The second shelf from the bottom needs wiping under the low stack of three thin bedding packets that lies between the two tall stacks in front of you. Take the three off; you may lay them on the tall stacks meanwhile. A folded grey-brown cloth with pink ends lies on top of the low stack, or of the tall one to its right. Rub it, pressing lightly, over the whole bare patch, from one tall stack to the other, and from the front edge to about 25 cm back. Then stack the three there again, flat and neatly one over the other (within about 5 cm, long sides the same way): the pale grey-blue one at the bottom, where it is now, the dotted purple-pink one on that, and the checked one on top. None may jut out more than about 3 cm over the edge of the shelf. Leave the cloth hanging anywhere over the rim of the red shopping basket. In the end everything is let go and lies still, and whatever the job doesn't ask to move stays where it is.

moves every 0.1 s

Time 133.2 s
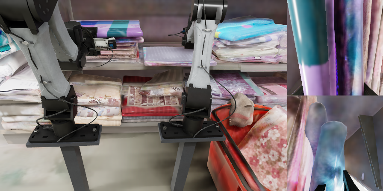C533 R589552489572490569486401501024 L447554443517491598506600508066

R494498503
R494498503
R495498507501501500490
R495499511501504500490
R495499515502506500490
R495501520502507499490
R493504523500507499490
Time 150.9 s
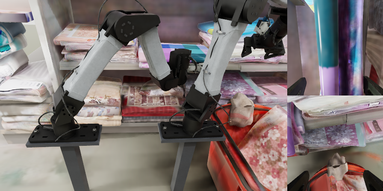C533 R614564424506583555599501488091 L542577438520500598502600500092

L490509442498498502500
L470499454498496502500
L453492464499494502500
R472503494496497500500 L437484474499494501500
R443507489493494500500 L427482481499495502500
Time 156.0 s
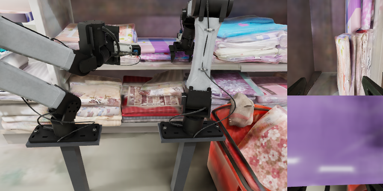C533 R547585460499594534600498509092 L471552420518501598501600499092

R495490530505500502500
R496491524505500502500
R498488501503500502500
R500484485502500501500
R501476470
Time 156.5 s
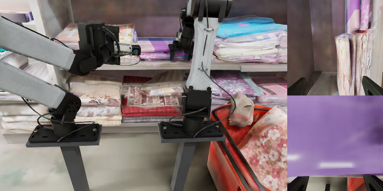C533 R546584460499594535600498509092 L471552420518501598501600499092

R503469460
R505460459505501502500
R507455461507501502500
R509448463510502502500
R508444464511501502500
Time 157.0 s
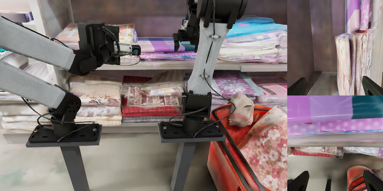C533 R548565443499590544600498507092 L471552420518501598501600499092

R507443464512500503500
R506443465512500503500
R504461479509499502500
R501476493506498501500
R501489501502498501500
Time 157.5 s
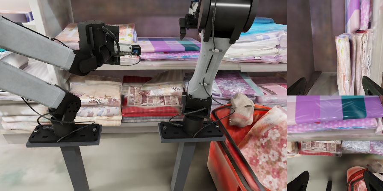C533 R549550433498584554600499505092 L471552420518501598501600499092

R502494502
R502494502
R503493502
R502495502
R501498502
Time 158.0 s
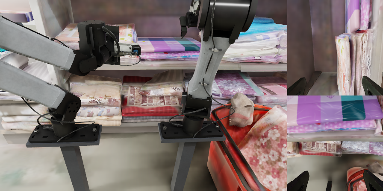C533 R549548433497584555600499506092 L471552420518501598501600499092

hold
hold
hold
hold
hold
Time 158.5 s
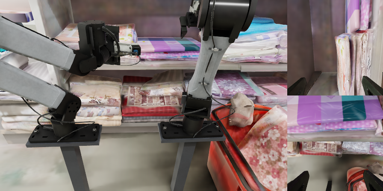C533 R549548433497584554600500507092 L471552420518501598501600499092

hold
hold
hold
hold
hold
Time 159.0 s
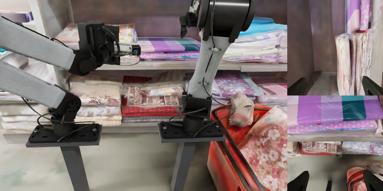C533 R549548433497584554600500507092 L471552420518501598501600499092

hold
hold
hold
hold
hold
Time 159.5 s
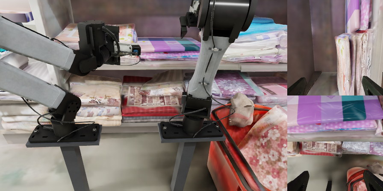C533 R549548433497584554600500507092 L471552420518501598501600499092

done
